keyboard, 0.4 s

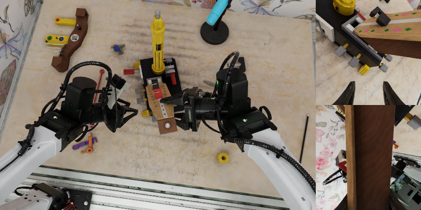R 18 572 138, -93 35 9, 15 61 -78, 45. L -90 663 161, 72 65 26, 62 -43 -65, 42. Camera 764, -1 97 25, 100 1 0

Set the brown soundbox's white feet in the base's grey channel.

R> f1 s13 q1 x45 L> x1
